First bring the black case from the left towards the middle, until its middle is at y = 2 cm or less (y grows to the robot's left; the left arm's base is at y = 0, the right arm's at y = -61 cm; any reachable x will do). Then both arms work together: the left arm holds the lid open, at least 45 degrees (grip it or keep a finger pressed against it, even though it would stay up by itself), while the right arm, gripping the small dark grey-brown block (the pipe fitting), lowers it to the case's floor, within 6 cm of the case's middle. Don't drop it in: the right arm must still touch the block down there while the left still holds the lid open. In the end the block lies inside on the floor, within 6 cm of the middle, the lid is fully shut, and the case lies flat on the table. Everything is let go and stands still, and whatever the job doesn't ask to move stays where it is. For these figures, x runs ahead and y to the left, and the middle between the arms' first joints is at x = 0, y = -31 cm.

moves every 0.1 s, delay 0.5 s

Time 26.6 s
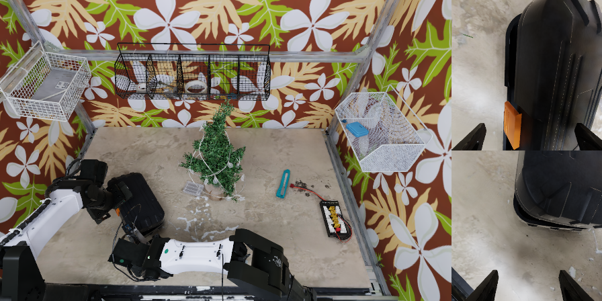C551 R438706313464583543575498566066 L407702347508594533573472562091

R500474503503502505500 L494509511508504503500
R500474503503502505500 L494508507505503505500
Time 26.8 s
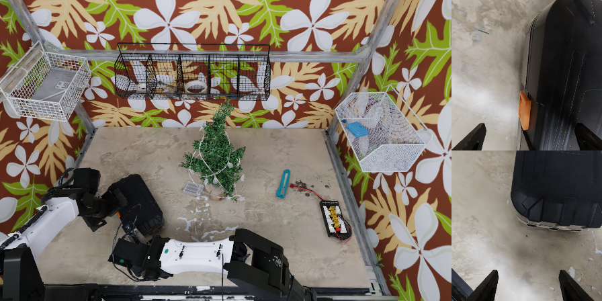C551 R438706313464583543575498566066 L405706345512593535573468561091

R500474503503502505500 L494508504502502505500
R500477502503502505500 L491497499501502505500
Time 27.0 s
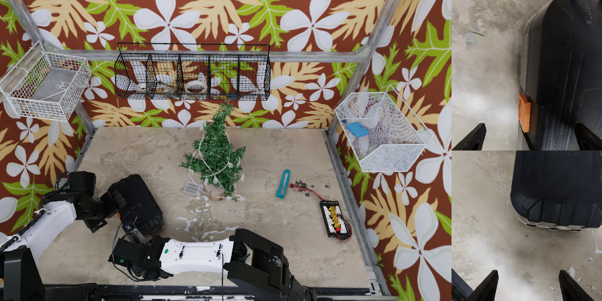C551 R438706313464583543575498566066 L405706346515591539574464557091

R500485501502502503500 L488486497500501505500
R501496500 L489486497500502505500
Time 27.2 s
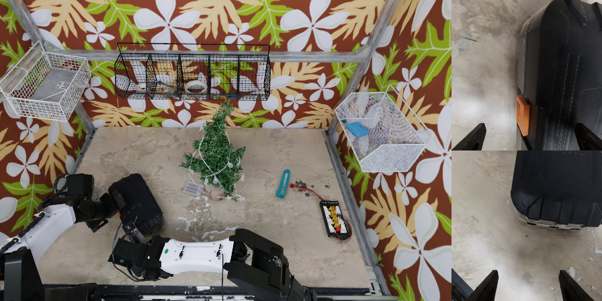C551 R438706313464583543575498566066 L406707347516589543574460554091

R500502499 L484481495501502505500
R500503499 L482478495503502504500
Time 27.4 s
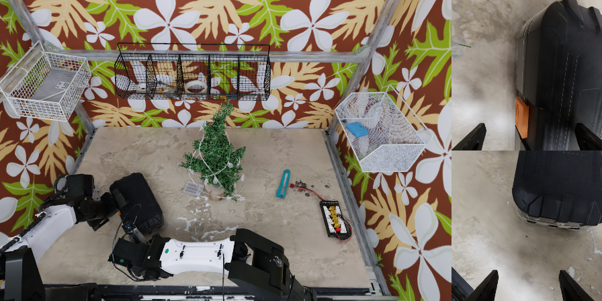C551 R438703313463581544575499566066 L406707348517588544574459553091

R500503499 L482475495505503504500
R500503499 L485473498507504503500
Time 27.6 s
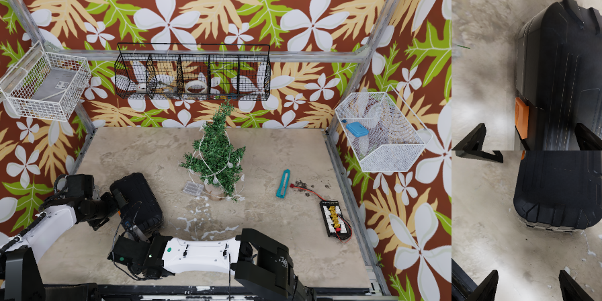C551 R438699314460579546576500565066 L405707348516589543574460554091

R500503499 L489471503509505503500
R500503498 L490469508511505503500
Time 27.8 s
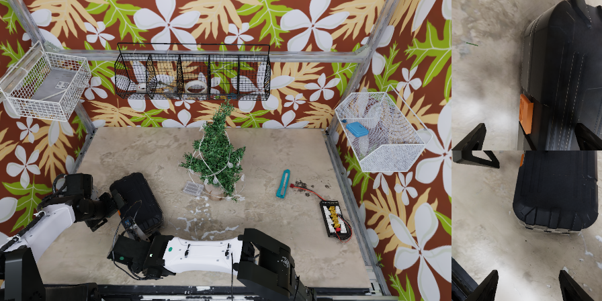C551 R438699314460579546576500565066 L404707347516590541574462555091

R500503498 L492469511511505503500
R500503498 L492468512512505502500
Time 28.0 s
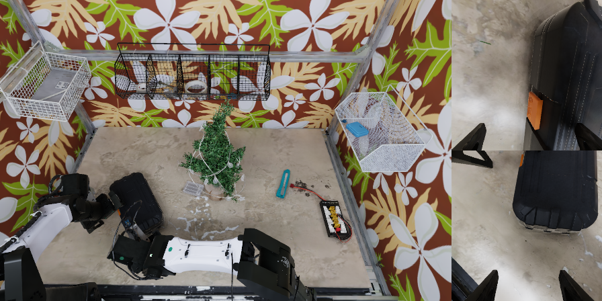C551 R438699314460579546576500565066 L401706343514592538573465558091

R500503498 L493468513512505502500
R500503498 L493469512513505502500
